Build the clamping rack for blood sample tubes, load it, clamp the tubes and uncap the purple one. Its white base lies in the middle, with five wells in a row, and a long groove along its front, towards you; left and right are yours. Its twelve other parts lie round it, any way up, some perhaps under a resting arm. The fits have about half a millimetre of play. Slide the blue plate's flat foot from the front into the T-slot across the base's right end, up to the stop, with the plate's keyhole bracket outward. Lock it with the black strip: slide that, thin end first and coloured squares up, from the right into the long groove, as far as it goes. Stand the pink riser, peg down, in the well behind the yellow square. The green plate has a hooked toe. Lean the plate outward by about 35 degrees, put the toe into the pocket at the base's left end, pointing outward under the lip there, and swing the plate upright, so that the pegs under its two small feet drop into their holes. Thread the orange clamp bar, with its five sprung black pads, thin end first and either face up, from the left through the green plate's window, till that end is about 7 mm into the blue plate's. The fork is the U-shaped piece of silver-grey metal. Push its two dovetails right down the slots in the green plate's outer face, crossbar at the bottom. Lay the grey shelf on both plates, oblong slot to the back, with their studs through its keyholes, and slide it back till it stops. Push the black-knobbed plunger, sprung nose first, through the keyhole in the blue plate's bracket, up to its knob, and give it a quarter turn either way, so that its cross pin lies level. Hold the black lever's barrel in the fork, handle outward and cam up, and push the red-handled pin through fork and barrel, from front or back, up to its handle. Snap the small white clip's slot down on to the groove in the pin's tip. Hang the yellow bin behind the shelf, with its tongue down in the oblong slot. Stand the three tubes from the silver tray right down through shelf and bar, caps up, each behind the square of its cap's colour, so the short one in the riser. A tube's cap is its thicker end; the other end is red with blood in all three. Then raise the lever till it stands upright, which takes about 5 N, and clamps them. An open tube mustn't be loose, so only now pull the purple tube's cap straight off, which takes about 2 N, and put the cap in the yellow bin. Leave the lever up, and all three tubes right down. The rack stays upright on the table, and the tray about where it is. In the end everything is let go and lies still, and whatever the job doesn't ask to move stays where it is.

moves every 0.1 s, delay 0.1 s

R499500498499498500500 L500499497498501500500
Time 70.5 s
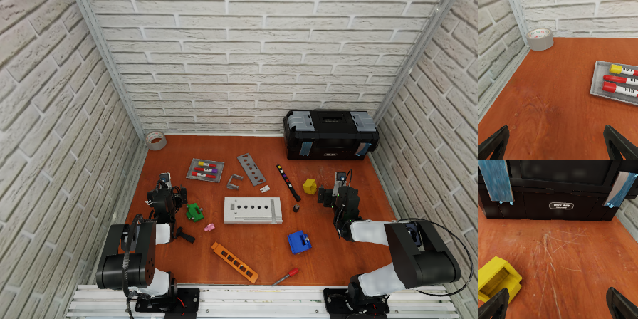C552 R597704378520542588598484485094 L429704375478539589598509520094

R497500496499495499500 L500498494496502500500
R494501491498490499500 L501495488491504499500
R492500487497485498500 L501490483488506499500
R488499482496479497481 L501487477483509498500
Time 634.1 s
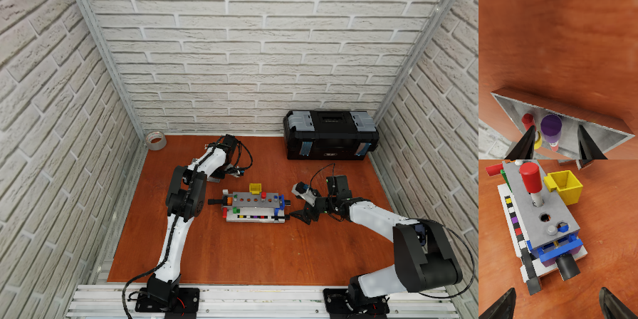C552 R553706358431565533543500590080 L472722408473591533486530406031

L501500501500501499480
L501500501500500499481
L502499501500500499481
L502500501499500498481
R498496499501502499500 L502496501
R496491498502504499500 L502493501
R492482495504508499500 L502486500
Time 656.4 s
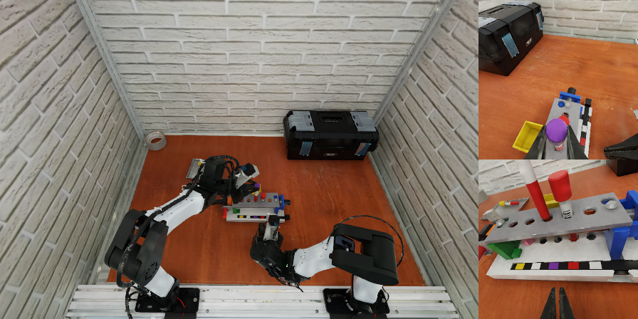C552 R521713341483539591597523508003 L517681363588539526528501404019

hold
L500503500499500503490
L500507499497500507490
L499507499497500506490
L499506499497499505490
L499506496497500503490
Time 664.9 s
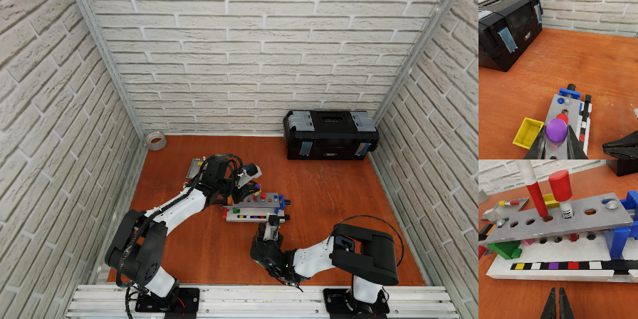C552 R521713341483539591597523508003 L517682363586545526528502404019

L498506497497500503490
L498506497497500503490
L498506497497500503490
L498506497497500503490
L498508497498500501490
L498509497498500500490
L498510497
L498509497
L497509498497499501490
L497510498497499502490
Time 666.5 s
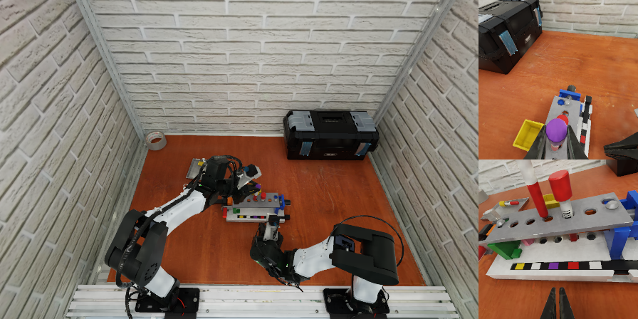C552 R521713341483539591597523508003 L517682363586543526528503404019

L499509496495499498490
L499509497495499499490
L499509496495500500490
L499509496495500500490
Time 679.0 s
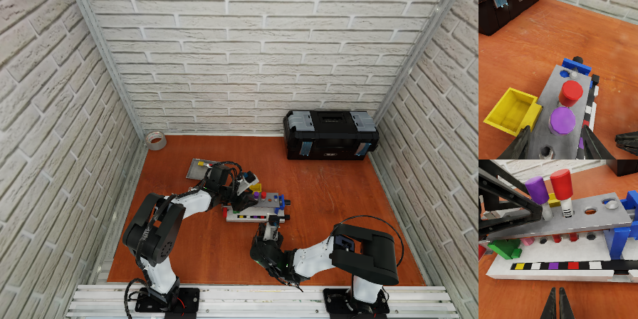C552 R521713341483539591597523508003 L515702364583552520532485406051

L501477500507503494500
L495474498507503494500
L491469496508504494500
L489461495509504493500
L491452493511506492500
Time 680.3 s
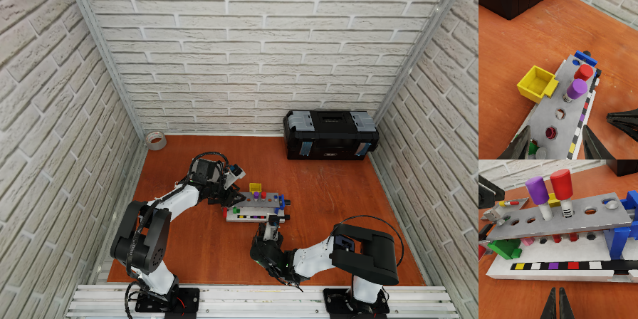C552 R521713341483539591597523508003 L503697365579557523544474414049

L489478523489485493494
L488483524488484494500
L488484525488483494500
L488483526489483494500
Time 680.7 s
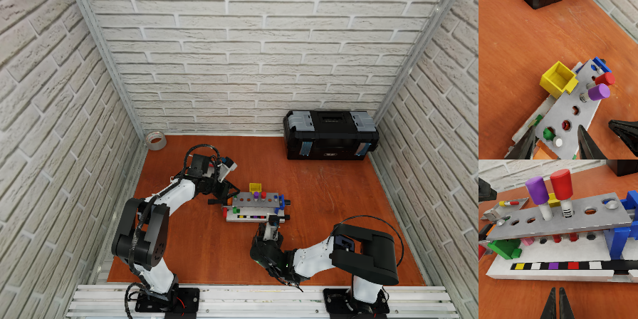C552 R521713341483539591597523508003 L497698370575561526558459430042

L488482527489482494500
L488482528489482494500
L488482528490482494500
L488483527490481494500
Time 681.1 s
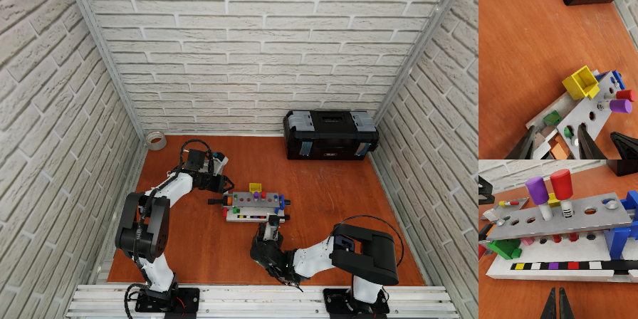C552 R521713341483539591597523508003 L490700376570566529570447452042

L488483527490481494500
L487483528490481494500
L487483530491480494500
L486484529491480494500
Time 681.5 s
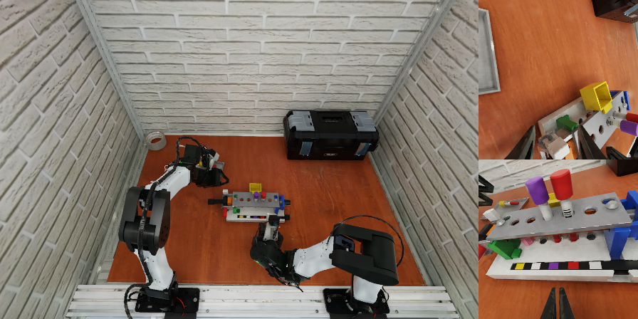C552 R521713341483539591597523508003 L484702382564571530577440478042

L487485528491480494500
L487485529491479494500
L486484530491479494500
L486484530491479494500
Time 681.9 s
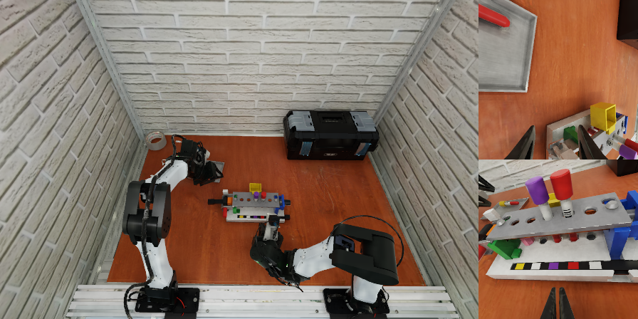C552 R521713341483539591597523508003 L478705388558576531578438506042

L486485530492478494500
L486486529492478494500
L486487528492478495500
L485486530492478495500
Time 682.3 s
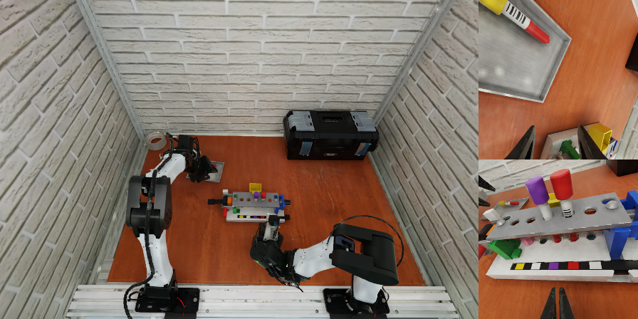C552 R521713341483539591597523508003 L472707394551580532573440533041

L485486530492477495500
L485486529492477495500
L484487528492477495500
L484488528493476495500
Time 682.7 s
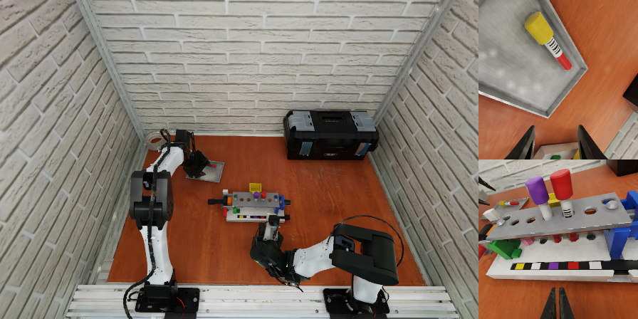C552 R521713341483539591597523508003 L466708401545584531562446557041

L484488528493476495500
L484489527493476495500
L491486522497483496500
L492486520497484496500
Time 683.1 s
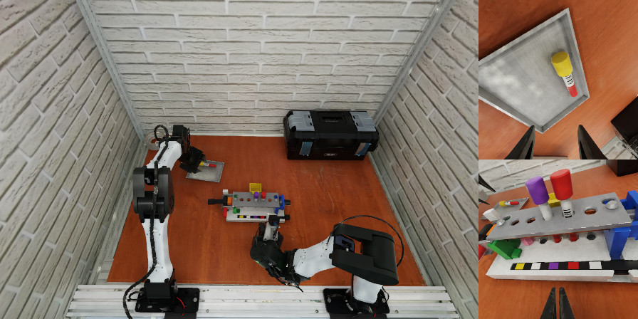C552 R521713341483539591597523508003 L459711407539587530545454577041

L493486518498485497500
L493485521499485497500
L495485517501489497500
L496485516501491497500
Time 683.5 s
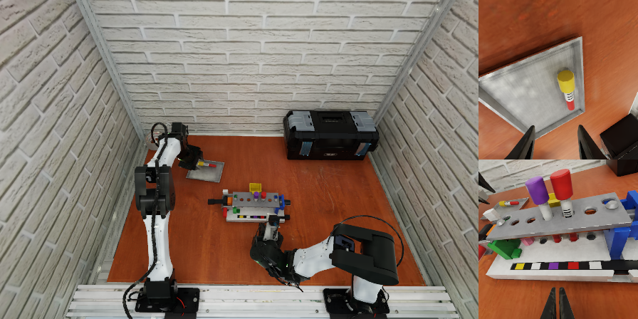C552 R521713341483539591597523508003 L456712410535589528533460586041

L497485516502492497500
L498484518503492497500
L498485516502492497500
L499484515503494498500
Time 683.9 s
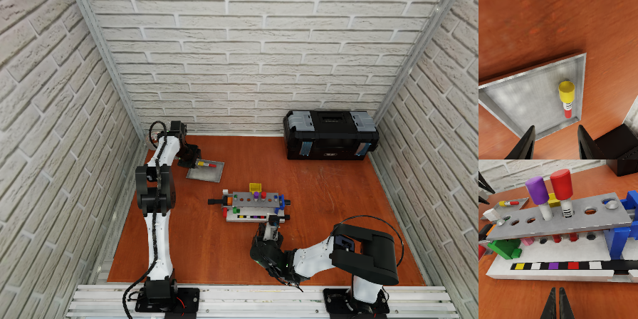C552 R521713341483539591597523508003 L454712412533590527525464590041

L499484515504494498500
L499485514504494498500
L500484514505496498500
L501483514506497498500
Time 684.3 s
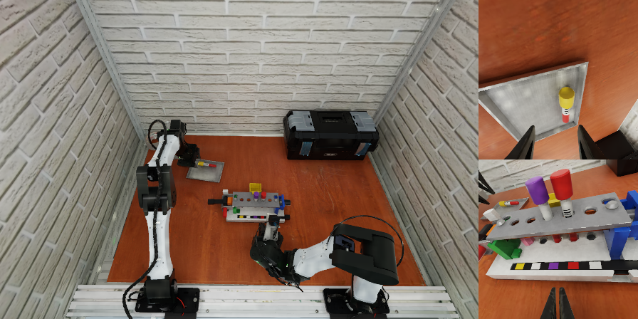C552 R521713341483539591597523508003 L453713413532591526519467593041

L502483512506499498500
L503482512507499498500
L503482513507500498500
L503482513507500498500
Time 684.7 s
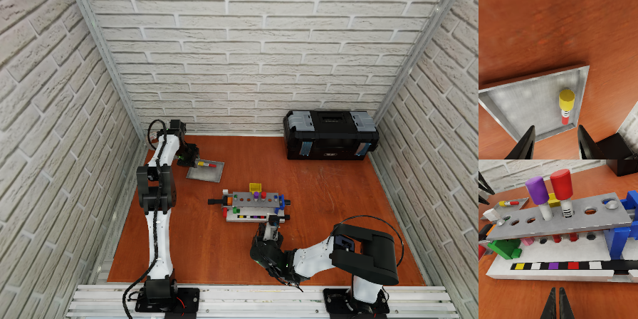C552 R521713341483539591597523508003 L453713413531592525518469593041

L504482513507500498500
L504483512508500498500
L504483512508500498500
L504483512508500498500
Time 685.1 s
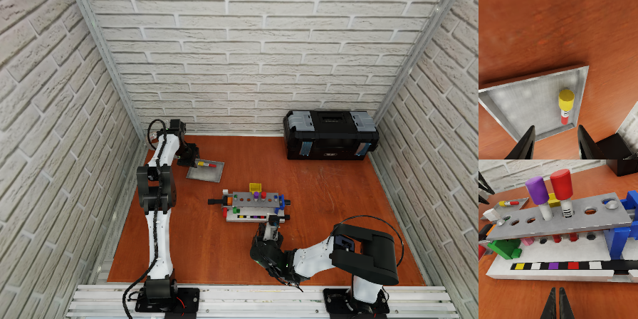C552 R521713341483539591597523508003 L452713413531592525517469593041

L504483512508500498500
L504483512508501498500
L504483512508501498500
L503484511507501498500
L503484510507500499500
L503484510507500499500
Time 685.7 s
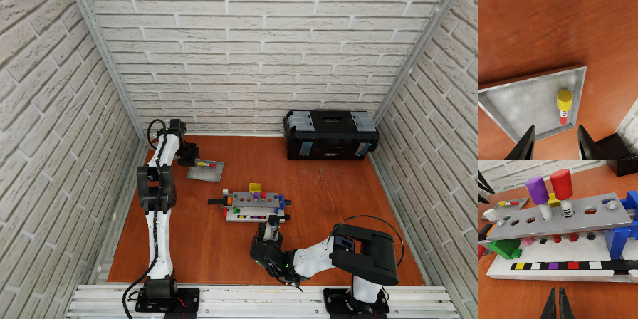C552 R521713341483539591597523508003 L452713414531591526517468593041

L503484510507500499500
L504484510506501498500
L504484509506501498500
L503485508506501499500
L503485508506501499500
L503485508506501499500
L503485508505501499500
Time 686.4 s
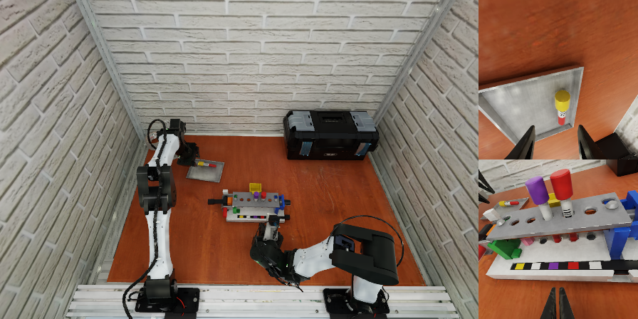C552 R521713341483539591597523508003 L452713415531591527517467593041

L503485507505500499500
L503485507505500499500
L503486507505501499500
L503486507505501499500
L503486507505501499500
L503486507505501499500
L503486507505501499500
L503486507505501499500
L503486507505501499500
L503486507505501499500
L503486507505501499500
L503486507505501499500
L503488505504501499500
L502490503503500499500
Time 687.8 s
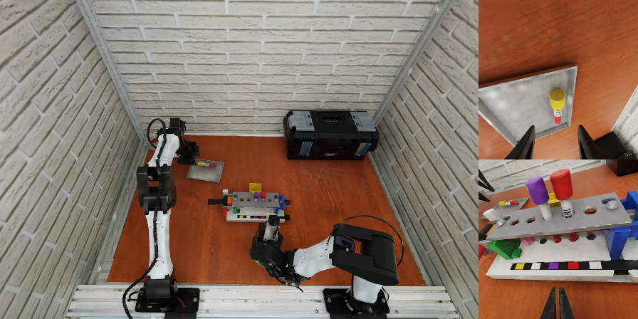C552 R521713341483539591597523508003 L452711416531590529517465592041

L502492501
L502493500
L502493500
L502493499
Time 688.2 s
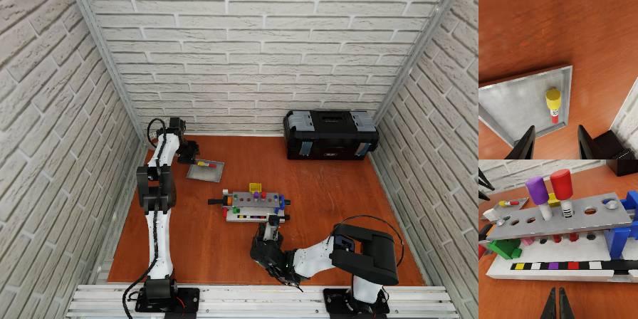C552 R521713341483539591597523508003 L453711417532590530517464592041

L502493499
L502493499
L502496499
L503499499499500499500
L504505499498500499500
L505510500497500500500
L505513498496500500500
L504519497494500500500
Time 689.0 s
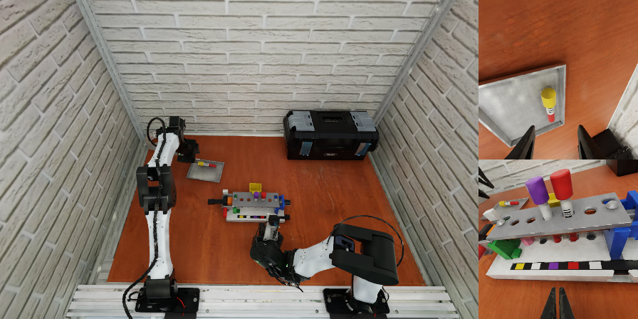C552 R521713341483539591597523508003 L453709418532589532517461591041

L504525495492500500500
L505529494491500500500
L506531492491500500500
L506530492491500500500
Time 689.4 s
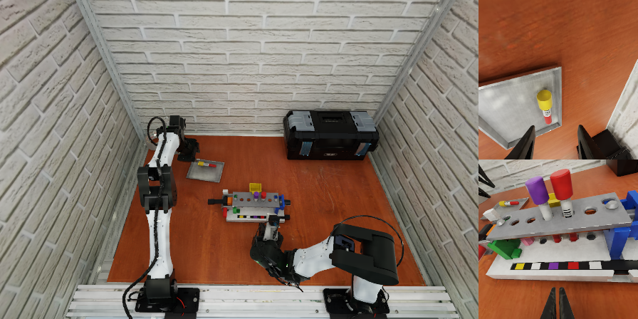C552 R521713341483539591597523508003 L453710419532589532517462591041

L506528493491500500500
L505526493492500500500
L504523492492500500500
L503521491493500500500
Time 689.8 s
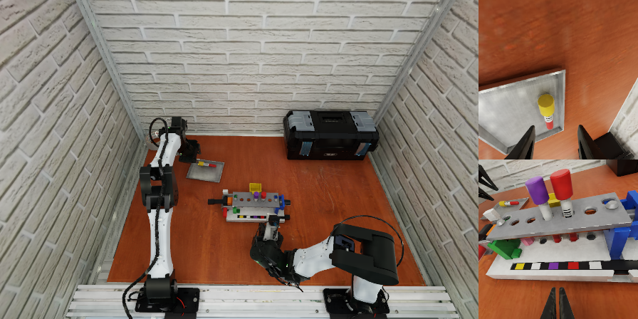C552 R521713341483539591597523508003 L453713420532590530517464592041

L503520492493500500500
L503520492493500500500
L503520492493500500500
L503520492493500500500
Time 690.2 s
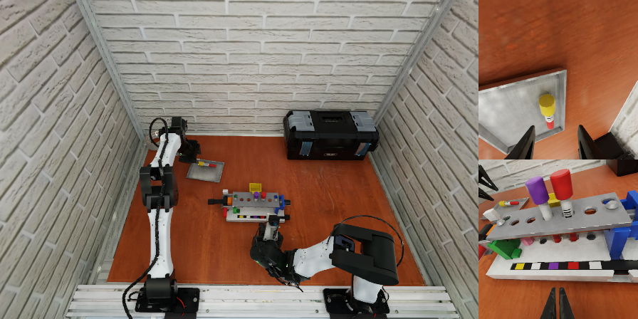C552 R521713341483539591597523508003 L453713419532590529517464592041

L503521492494500500500
L503521492494500500500
L503521492494500500500
L503521492494500500500
L503521492494500500500
L503521492494500500500
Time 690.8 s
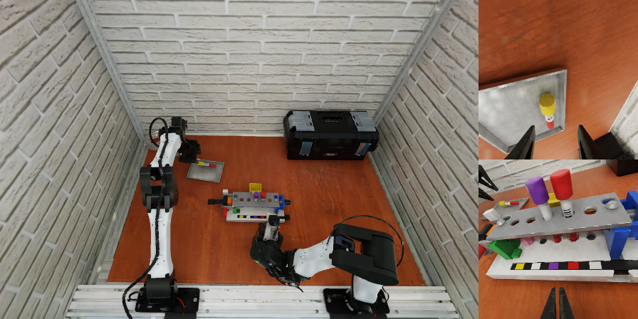C552 R521713341483539591597523508003 L453713419532590529517464592041

L503520493494500500500
L503516495495500500500
L501510496497500500500
L500503497
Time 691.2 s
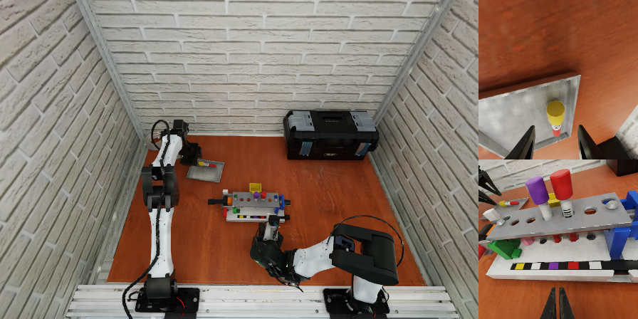C552 R521713341483539591597523508003 L454717418532591526517468593041

L500501498
L500500498
hold
hold
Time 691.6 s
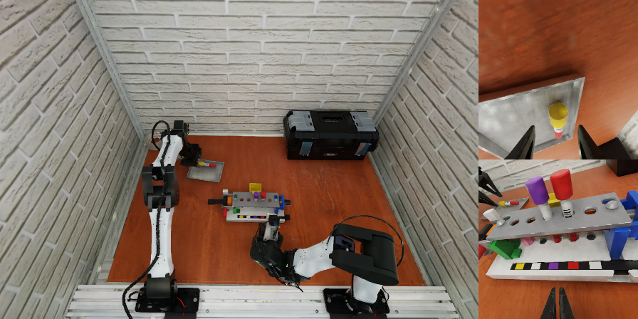C552 R521713341483539591597523508003 L454718418532591525517469593041

hold
L500498499
L499498500
L499497500
L500497500
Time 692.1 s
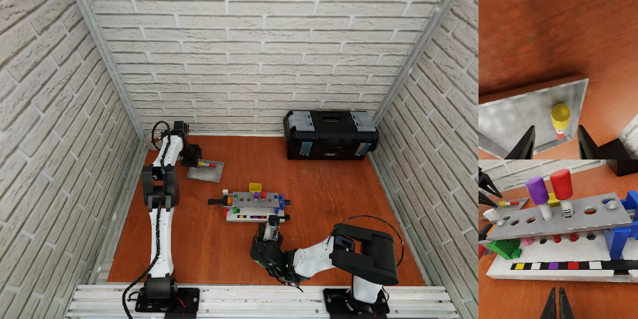C552 R521713341483539591597523508003 L454719417532592524517469594041

L500497500
L500498500
L501499501
L502500501
L502502502500500499500
L503504502
L503505502
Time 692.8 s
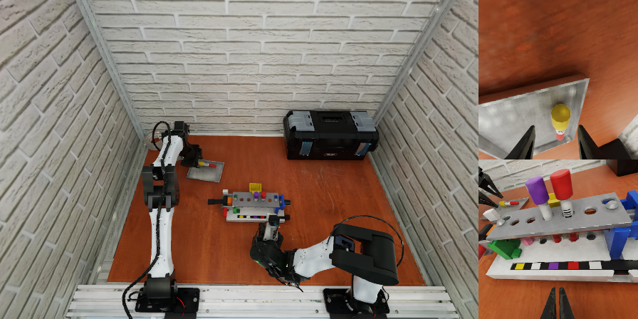C552 R521713341483539591597523508003 L455719417532591524517469594041

L504507503
L504509504
L504509503
L503508503
L502504504
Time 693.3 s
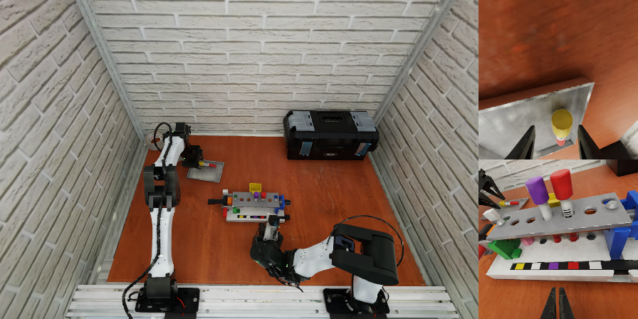C552 R521713341483539591597523508003 L456721418532592524517470594041

L501502503
L501502502
L501502502
L501501502
L501502502
L501502502
L501502502
L501501502
L501502502
L501502502
L501502502
L501502502
L501502502
L501501502
